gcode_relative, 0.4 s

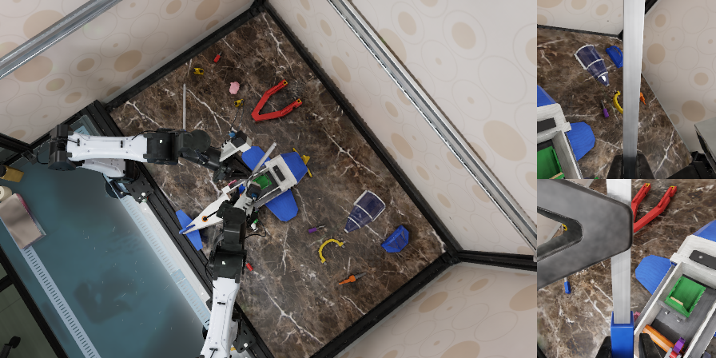R 270 -5 246, 49 62 -61, 51 -77 -38, 18. L 319 18 301, 51 -77 -37, -50 -62 61, 8. Camera 262 -157 1346, 9 12 -99, 81 -59 0

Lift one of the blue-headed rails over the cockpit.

T1 G91 G1 X-1.5 Y2.6 Z-0.7 A0.4 B0.4 C0.7 S7.1
T2 G91 G1 X0.0 Y0.0 Z0.0 A0.0 B0.0 C0.0 S3.4
